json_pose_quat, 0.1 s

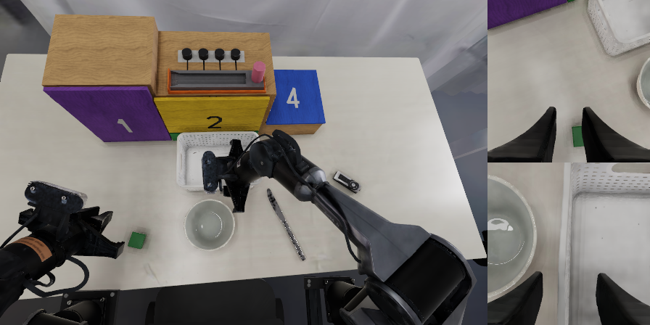R 287 -21 100, 0 35 -94, 100 0 0, 41. L 207 216 210, 46 -19 -87, -37 -93 0, 19. Camera 150 -6 707, 29 -10 -95, -5 -99 9
{"right": {"position": [0.287, -0.021, 0.100], "rotation": [0.124, -0.694, -0.698, -0.125], "gripper": 0.041}, "left": {"position": [0.207, 0.216, 0.210], "rotation": [0.049, 0.949, -0.183, 0.254], "gripper": 0.019}}

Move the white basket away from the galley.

{"right": {"position": [0.285, -0.012, 0.076], "rotation": [0.123, -0.693, -0.699, -0.126], "gripper": 0.040}}
